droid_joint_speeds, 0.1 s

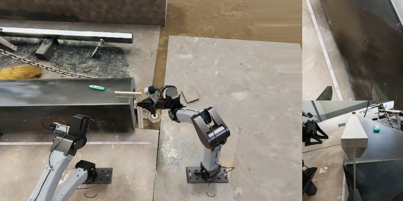R joints 29 109 54 48 -58 8, 328 46 289, 4 100 -6, 97 -5 -25, 2. L joints -15 43 46 -64 -38 -81, 189 357 293, 52 49 -70, 85 -36 38, 53. Camera -114 -36 1091, 50 2 -87, 0 -100 -3

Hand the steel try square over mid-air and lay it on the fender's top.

[0.11, -0.41, -0.58, 0.46, 0.40, 0.52, 1.00, -0.59, 0.19, 0.53, -0.40, -0.05, -0.41, 0.35]
